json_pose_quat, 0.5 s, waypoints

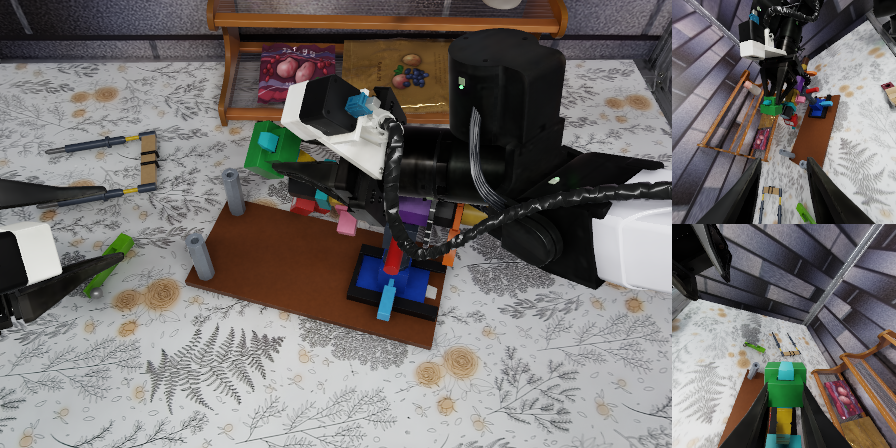R 303 32 244, 34 91 -24, 88 -22 42, 30. L 207 177 263, 51 -81 -29, -69 -19 -69, 49. Camera -30 4 590, 59 -2 -81, -2 -100 1
{"right": {"position": [0.303, 0.032, 0.244], "rotation": [0.231, -0.532, -0.580, -0.572], "gripper": 0.030}, "left": {"position": [0.207, 0.177, 0.263], "rotation": [0.059, 0.494, -0.632, 0.594], "gripper": 0.049}}

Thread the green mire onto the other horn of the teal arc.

{"right": {"position": [0.306, 0.017, 0.217], "rotation": [0.238, -0.545, -0.573, -0.564], "gripper": 0.027}, "left": {"gripper": 0.050}}
